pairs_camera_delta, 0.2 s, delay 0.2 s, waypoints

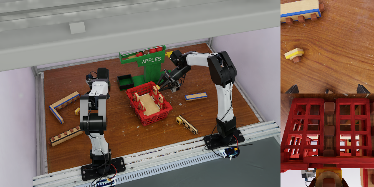R 101 -32 1440, -78 62 11, 44 66 -61, 31. L -238 30 1395, -38 27 89, 81 -36 46, 70. Camera 1164, 1 -67 -74

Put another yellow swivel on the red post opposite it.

R: position x=-1 y=+0 z=+0 rotation rx=+0.2 ry=+0.1 rz=+0.2 grip=-10 | L: position x=-43 y=+22 z=+2 rotation rx=+8.6 ry=-14.5 rz=-9.0 grip=+1
